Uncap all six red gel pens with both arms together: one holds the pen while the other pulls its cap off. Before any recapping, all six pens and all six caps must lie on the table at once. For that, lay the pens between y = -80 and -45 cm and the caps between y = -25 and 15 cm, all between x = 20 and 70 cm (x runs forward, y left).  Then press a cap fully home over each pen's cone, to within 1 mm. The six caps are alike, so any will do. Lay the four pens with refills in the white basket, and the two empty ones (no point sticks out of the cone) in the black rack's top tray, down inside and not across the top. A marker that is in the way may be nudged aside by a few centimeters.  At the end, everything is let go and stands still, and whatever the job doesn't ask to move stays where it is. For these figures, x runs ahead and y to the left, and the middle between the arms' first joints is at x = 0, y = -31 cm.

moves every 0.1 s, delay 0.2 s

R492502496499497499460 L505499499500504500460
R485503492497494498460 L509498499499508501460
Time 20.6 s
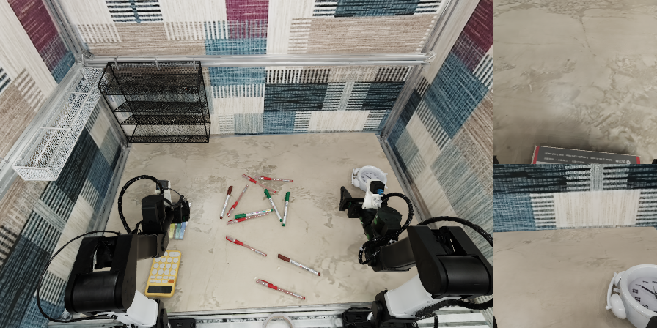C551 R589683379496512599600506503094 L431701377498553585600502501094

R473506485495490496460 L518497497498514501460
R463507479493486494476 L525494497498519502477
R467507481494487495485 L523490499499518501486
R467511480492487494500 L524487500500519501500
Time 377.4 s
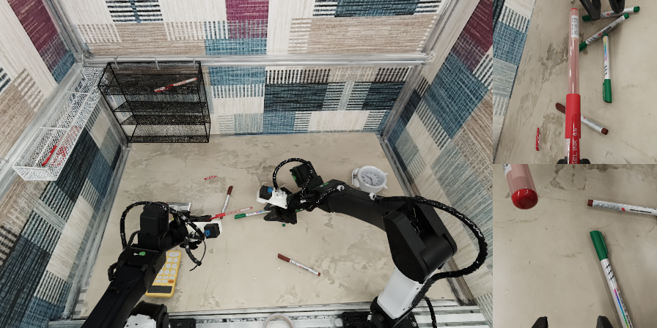C551 R515692361426568506508499600032 L471672349557550565520568429009

R529507504498499501500 L482459504498476499492
R528508504497499501500 L477461502498477500492
R528508505497499501500 L473460501498477500492
R519508501497498501500 L480471499499483500492
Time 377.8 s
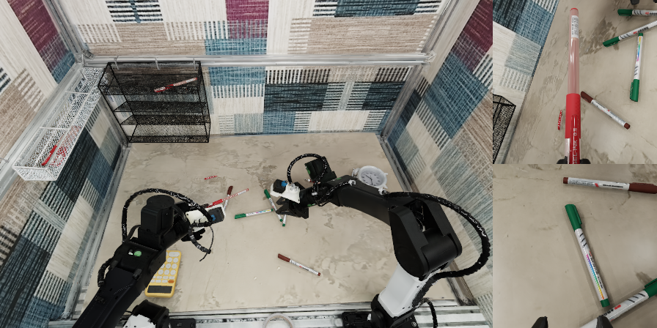C551 R526693366427567510512498599032 L468659351542551575534567435009

R518508502497498501500 L478472498499485500492
R518508504497498501500 L473474497499485501492
R523509508497499502500 L469465497500484501492
R519510507496499502500 L474469498501487500492
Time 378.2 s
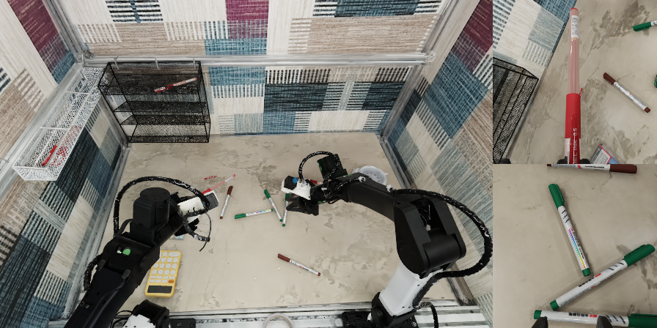C551 R533693369427568513515498599032 L462650350530552580543567440009

R519511506496499502500 L472472498500487500492
R518511506496498501500 L470475497499487501492
R522510508496499502500 L466470496499486501492
R518510506496499502500 L473473496500490500492
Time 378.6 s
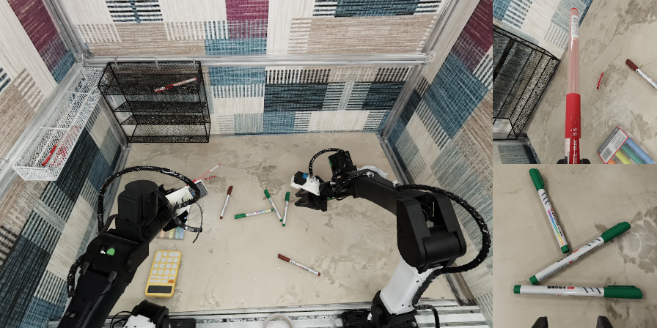C551 R541694374428568516519497598032 L453640350518552584549569447009

R519511505496499502500 L473475495500490501492
R519511505496499502500 L472475495500491501492
R522511508496499502500 L470469495500490502492
R518511505495499502500 L477473496501493501492
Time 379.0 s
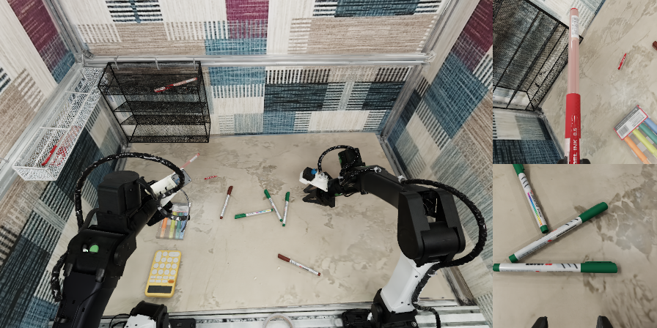C551 R549695379429568518522497598032 L443631349505552585556569454009

R518511505495499503500 L479475495500494501492
R518511504495499503500 L477477495499494501492
R521512507495500503500 L471470495500492502492
R518511505495500503500 L480474496501495502492
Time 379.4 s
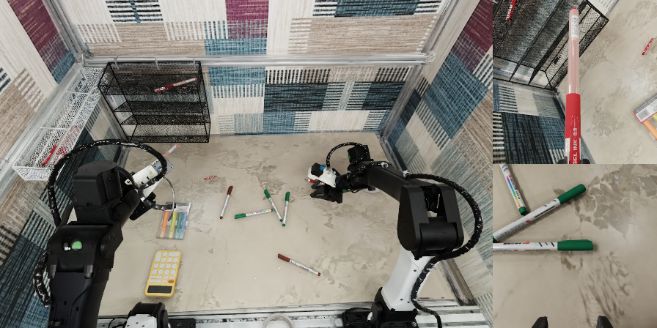C551 R556696384430568521525496597032 L433623348494552585560570461009

R517511505495500503500 L480477495500495502492
R517511505495499504500 L476480495499494501492
R521512507496500504500 L469473494500492502492
R517512504495500504500 L477478495501495502492
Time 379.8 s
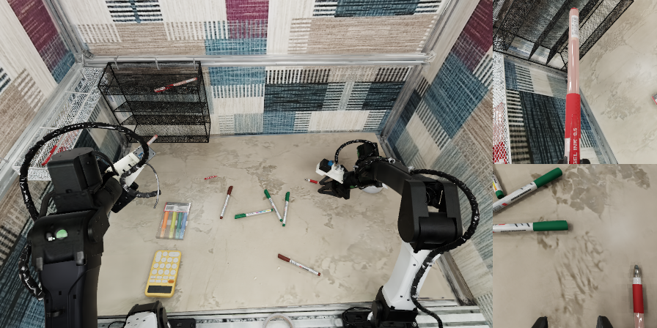C551 R564696389431568524528496596032 L423616348484553583562571467009

R517513503495500504500 L478482496500496502492
R517512505495500504500 L475485495499495502492
R520512508495500504500 L466481495499493502492
R517512504495500504500 L476484497500496502492
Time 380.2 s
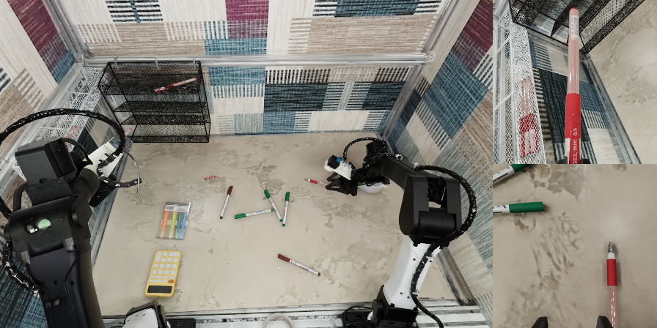C551 R572697394432568526532495595032 L412609346473553580565572474009

R517513504495500504500 L476488496500496502492
R516513503495500505500 L473490496499496502492
R520513507495501505500 L464488495499493502492
R516513504495500505500 L472490498500496502492
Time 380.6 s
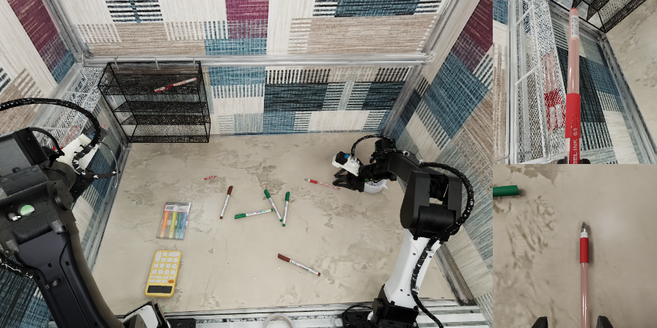C551 R579698398433569529535495594032 L401606344464554576566572480009

R507512498495499505500 L474493498499496502492
R497511493494498505500 L472493497499496502492
R493511491494497505500 L463490497499494503492
R493511492495497505500 L472492499499496503492
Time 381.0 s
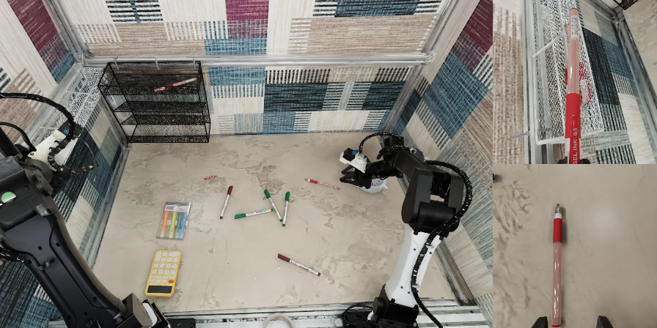C551 R585699401434569531538495593032 L389604343456555571567573484009

R494510493495497505500 L473501501493496502492
R493511493495498505500 L472506501488494501492
R494510494496498504500 L475505499489494502492
R496506495497499503500 L476514498485493501492
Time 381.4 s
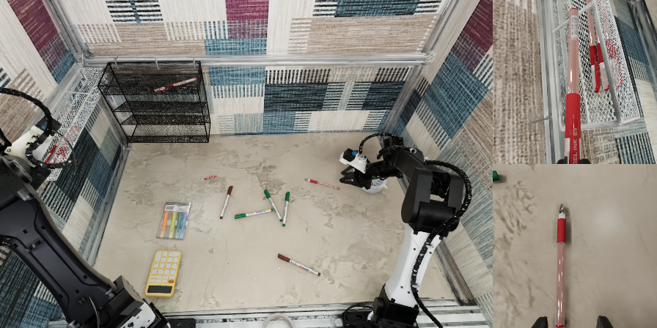C551 R585700401433568528537497593032 L378603343451558565566573485009

R498502497 L480520496481493500492
R499501498 L485517501484495500492
L491518505486497500492
L499517513491499499492
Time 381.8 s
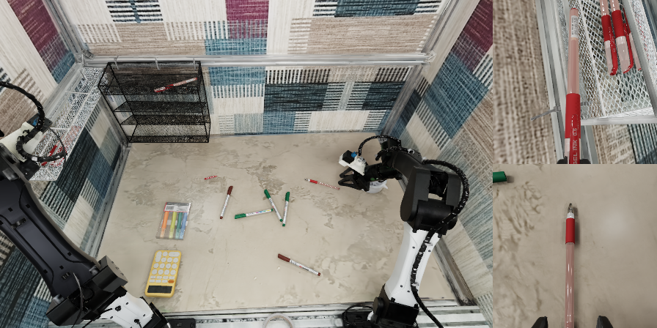C551 R584701400431567526536500593032 L369607344446567551568571479009

L501510521497500501492
L500505528
L498504531503498502492
L495502525504498501492
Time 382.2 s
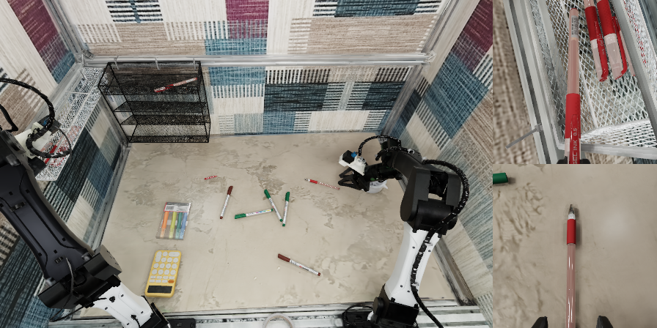C551 R584701400430567526536500593032 L370613349448572546569567472009

L494501523505497501492
L495501520504497501492
L497502521504498501492
L497502518503499501492
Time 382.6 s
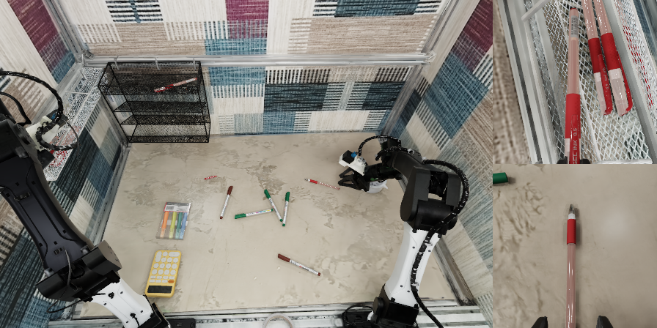C551 R584701400430567526536500593032 L370614356447571547568568474009

L497502515503499501492
L497503514503499501492
L498503516503499500492
L498503516
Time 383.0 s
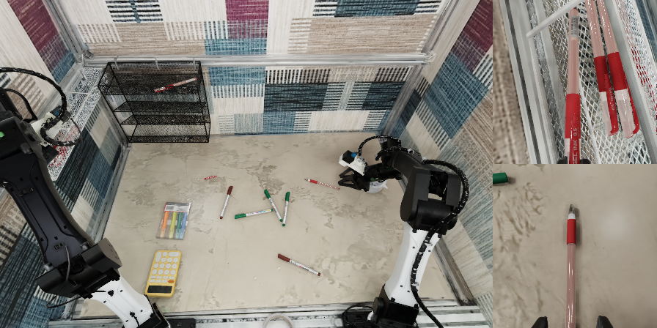C551 R584701400430567526536500593032 L369615360446570548568569476009

L498504515
L498504514
L499503510
L500503507
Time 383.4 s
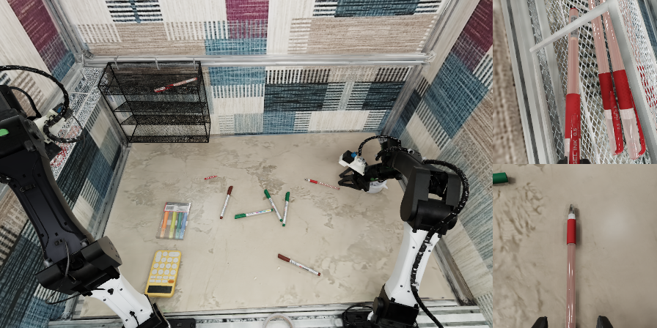C551 R584701400430567526536500593032 L369615363446569549568570477009

L500502505
L500502505
L499502505
L500502505
L500502504
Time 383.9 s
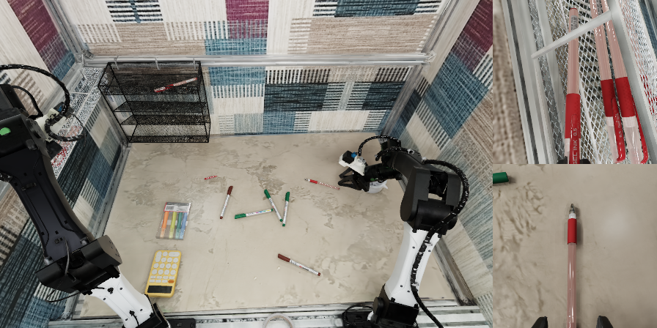C551 R584701399430567526536501593032 L369615364446568549568570477009

L500502502
L500502501
L500502501
hold
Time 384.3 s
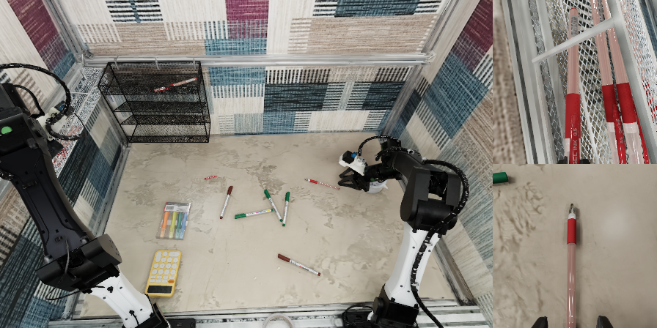C551 R584701400430567526536500593032 L369616365446568549568570478009

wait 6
L500499500500500500515
L500497499500500500515
L500497499500500500513
L501494498
L502489497503500502500
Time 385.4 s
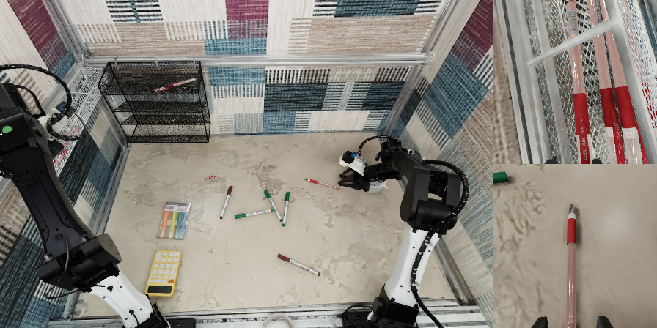C551 R584701400431567526536500593032 L368618366447570548569568477023

L502488497503500502500
L502488497503500502500
L502488497503500502500
L502492497
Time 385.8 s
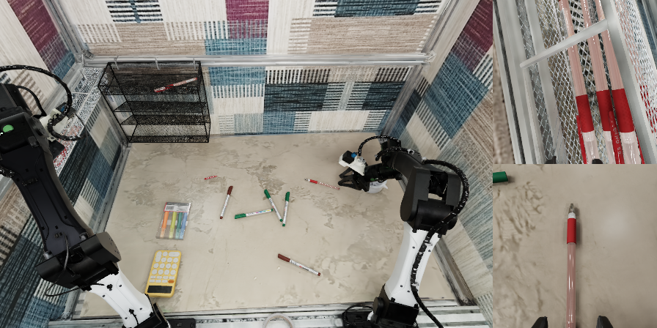C551 R584701400431567526536500593032 L368617366446569548569569477023

L502496497
L502496497
L501497498
hold
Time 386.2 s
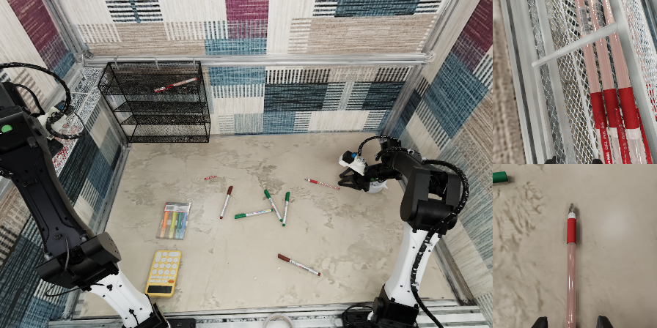C551 R584701400431567526536500593032 L369615365446568549568570478023

hold
L499502501
L499502501
L499502500
L499502500
L499502500
L499502500
hold
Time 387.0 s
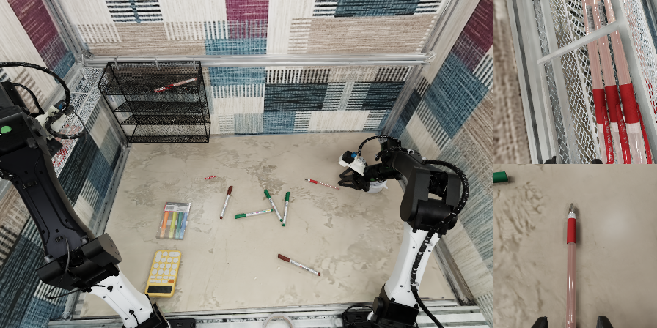C551 R584701400431567526536500593032 L369615365446568549568570478023

hold
hold
hold
hold
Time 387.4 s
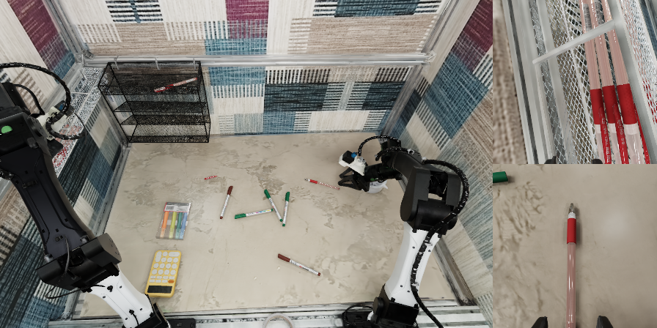C551 R584701400431567526536500593032 L369615365446568549568570478023

L503493498503503500500
L506488496506505501500
L515477492512511501500
L521467489517515501500
L532469492517516501500
L542477499513516500500
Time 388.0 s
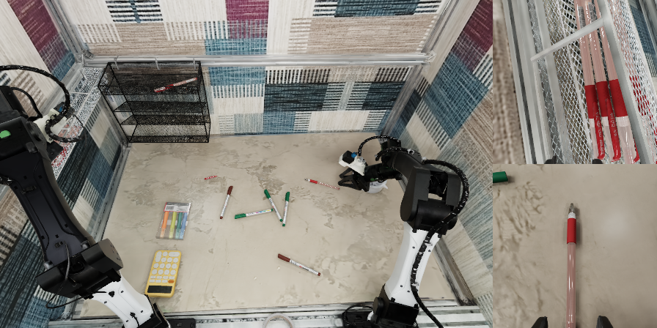C551 R584701400431567526536500593032 L372613361449566556568570479023

L548490504509516499500
L534497508505512498500
L533502507503510497500
L535502506503509497500
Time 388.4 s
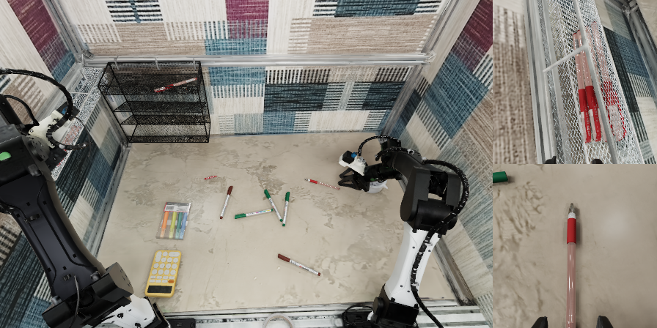C551 R584701400431567526536500593032 L385607358457559568565573478023

L545506505503511496500
L534501502503508497500
L530505506503508495500
L529514512501509494500
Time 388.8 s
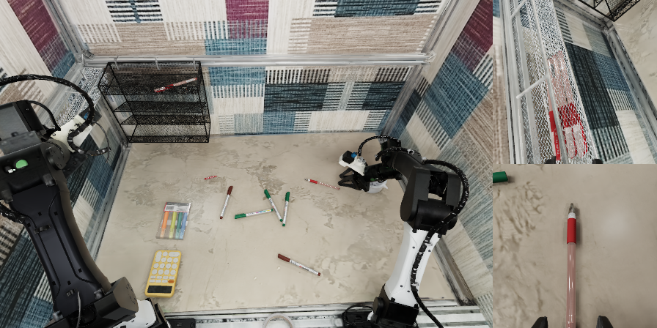C551 R584701400431567526536500593032 L396609359465559573564572472023

L535526517499512491500
L526519514499509493500
L521518516500509493500
L519520519500509492500
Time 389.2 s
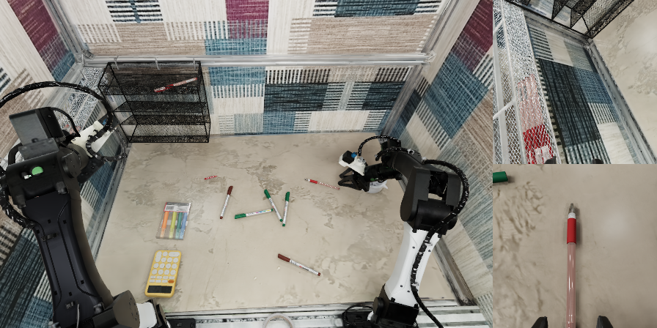C551 R584701400431567526536500593032 L405616361475563574565567465023

L523530523498512490500
L519523520498510492500
L519524522498510492500
L519528525497511491500
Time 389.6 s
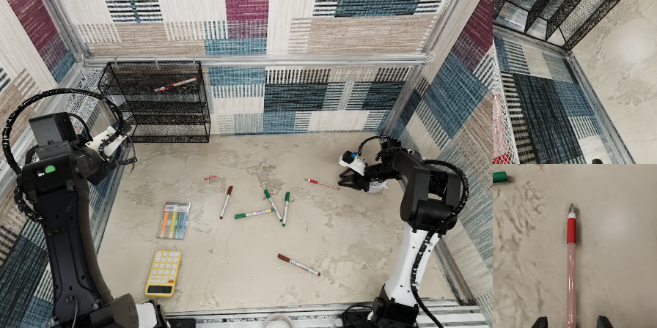C551 R584701400431567526536500593032 L409624365485567573567561458023

L522537527496513489500
L517530523496510491500
L518529522496511491500
L521528524497512491500
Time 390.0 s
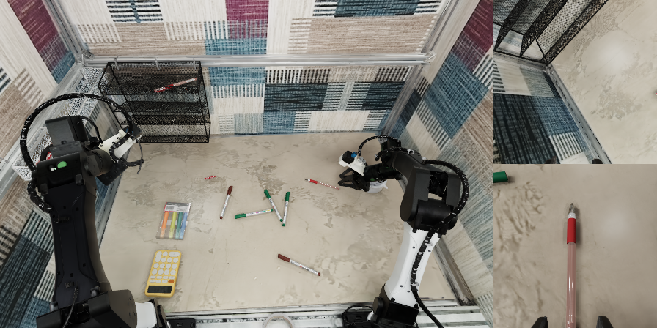C551 R584701400431567526536500593032 L413634371496571571567554449023

L524536526496514490500
L520531521496512491500
L519531521496512491500
L521530522497513491500
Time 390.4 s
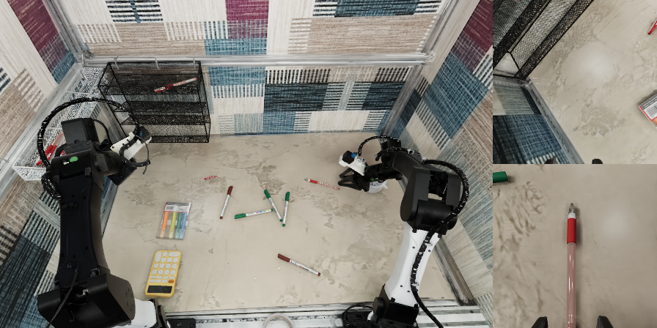C551 R584701400431567526536500593032 L418643376508574567567546441023

L524536524496515490500
L521531519496512492500
L521532519496512492500
L523531519496513491500
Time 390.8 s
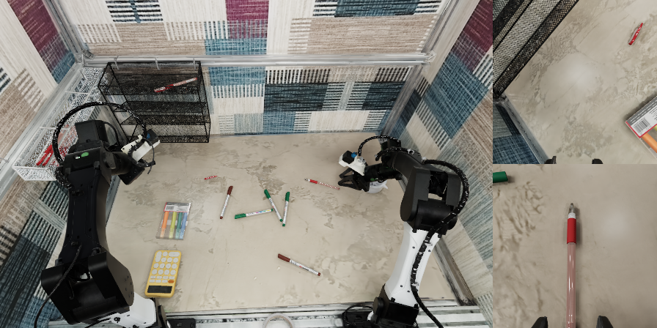C551 R584701400431567526536500593032 L422652382519576563564539434023

L526537523495515490500
L521532517495513491500
L522532517496513491500
L523529517497513490500
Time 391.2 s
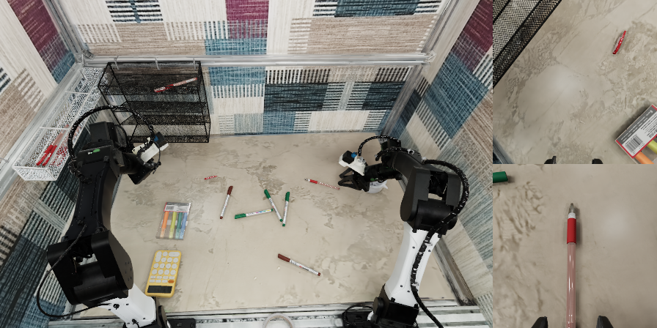C551 R584701400431567526536500593032 L426662388529577556561531427023

L526535521496515489500
L522529516496513490500
L522527517496513490500
L523523519498513490500
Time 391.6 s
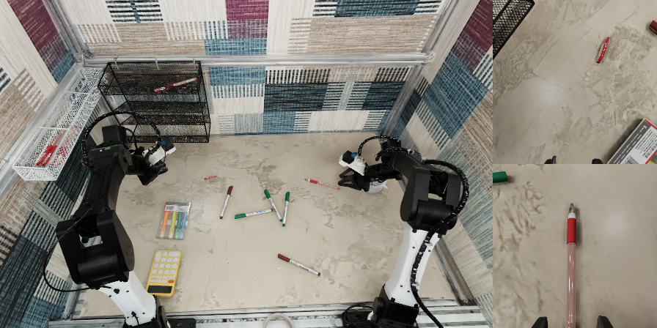C551 R584701400431567526536500593032 L431674393540578549556522420023

L526527523497515489500
L523525515497513490500
L523528513496513490500
L524528513495513489500
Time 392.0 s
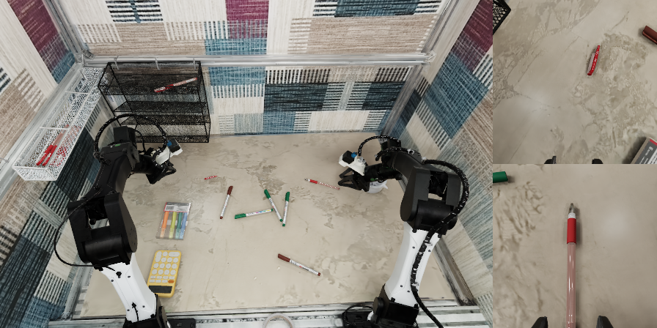C551 R584701400431567526536500593032 L435682399549576542549516414023

L526530517495514488500
L524528510494512489500
L523526504493511489500
L520519502494510490500
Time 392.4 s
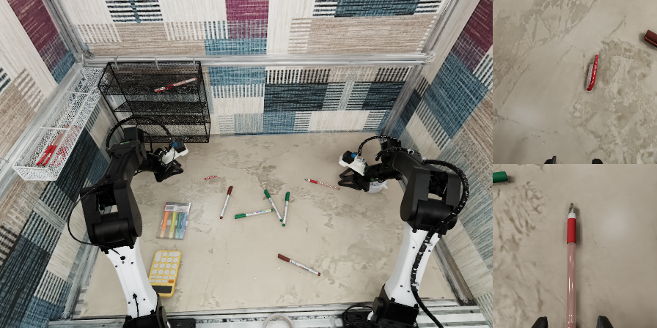C551 R584701400431567526536500593032 L439691406557574536542511410023

L519516504495510490500
L519517501494509491500
L518517498494508491500
L517515496494507492500
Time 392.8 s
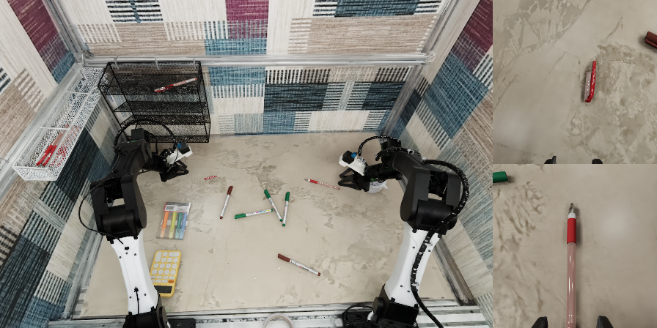C551 R584701400431567526536500593032 L442696409563572530536508407023

L516513496494506492500
L514512497494506492500
L514512497494506492500
L514513496494506492500
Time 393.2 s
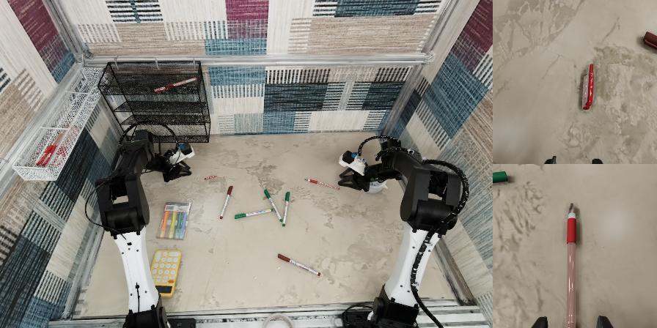C551 R584701400431567526536500593032 L444699410565571527533505406023

L514512494494505493500
L513509493495504493500
L512507492495504494500
L511506493496503494500
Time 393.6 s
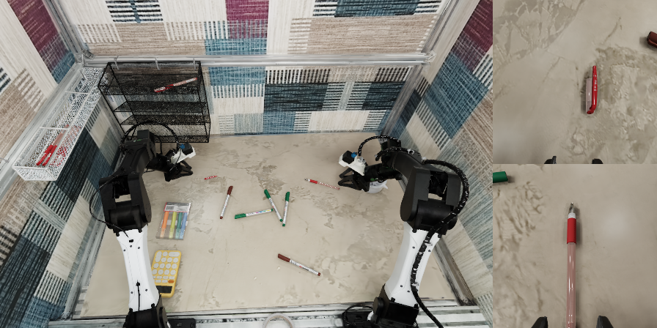C551 R584701400431567526536500593032 L444701411567570525531504405023

L511506493495503494500
L511506493495503494500
L509506494496503495500
L506504495497502497500
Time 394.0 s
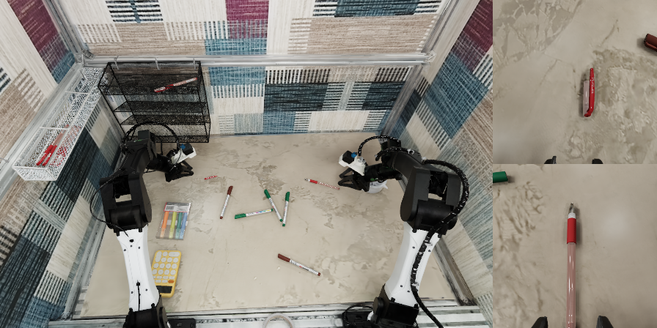C551 R584701400431567526536500593032 L446701411569569523530502405023

L503500497
L501498500
L500498501
hold
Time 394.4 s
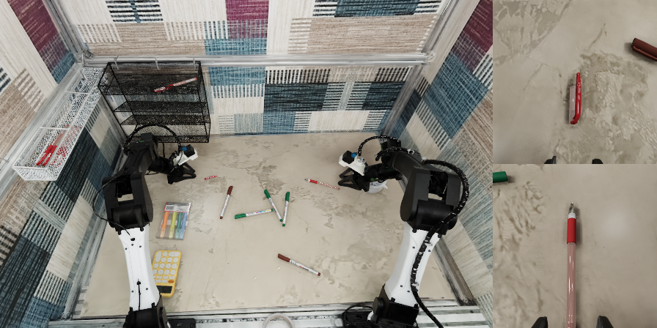C551 R584701400431567526536500593032 L447703409571567520528498404023

hold
hold
R487507504 L507504502500500500513
R474514508 L514508504500500500513
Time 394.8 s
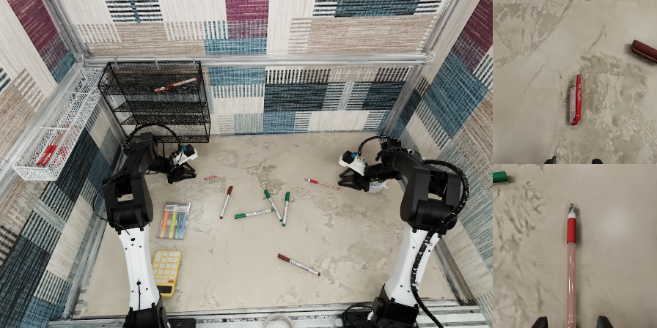C551 R584701400431567526536500593032 L447702409571567520528499404023

R476513508 L513508504500500500507
R475514509 L519514506
R482512510 L520519506498499500500
R485513510 L521522506
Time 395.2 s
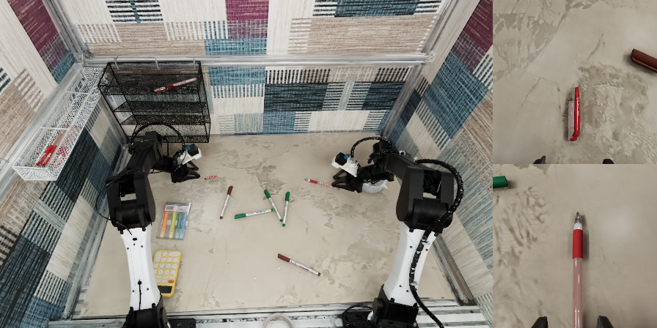C551 R576705400430567524534501594032 L452702411572567520526501403036

R488511509 L517522505
R490511507 L510521504498498501500
R494510505 L504521504498498501500
R497510504 L500521503498497501500
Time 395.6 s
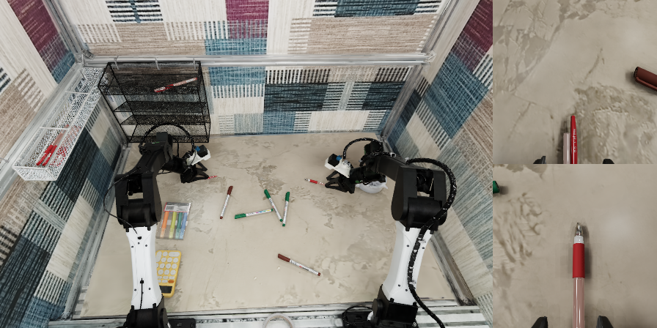C551 R573708402430567525535501594032 L460706412573566518524500403036

R498510503 L500521502498497501500
R497507503 L500516501498498502500
R497507503 L499515501
R497507502 L498517500498498502500
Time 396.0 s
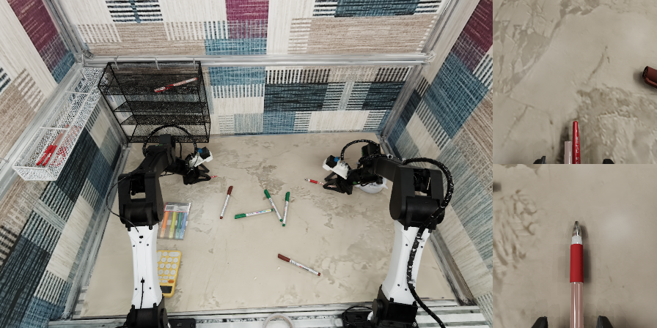C551 R572711402430567526536501593032 L460710413573566518525500403036

R497509502 L497517501499498502500
R497510501 L496518500499498502500
R498508501 L496516499498498502500
R497505501 L497515499498498502500
